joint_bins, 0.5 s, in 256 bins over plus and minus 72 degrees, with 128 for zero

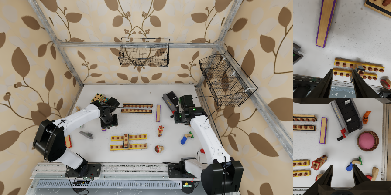R joints 7 68 60 -58 3 5, 269 -283 180, 40 0 -92, 1 -100 0, 48. L joints -31 92 67 -62 0 -46, 250 160 106, 5 -2 -100, 27 -96 3, 48. Camera -112 -76 867, 63 1 -78, 1 -100 0

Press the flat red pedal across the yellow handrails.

128 128 128 128 128 128 131 179 117 119 132 128 162 156
